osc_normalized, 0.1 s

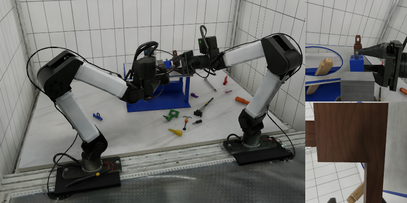R 348 -86 229, 69 67 -28, -28 -11 -95, 40. L 222 4 266, 87 -50 0, -48 -84 26, 24. Camera -759 259 685, 85 -19 -49, -22 -98 0

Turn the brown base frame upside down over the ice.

[0.001, 0.000, 0.002, 0.000, 0.000, 0.000, 0.12, 0.000, 0.000, 0.000, 0.000, 0.000, 0.000, 1.00]
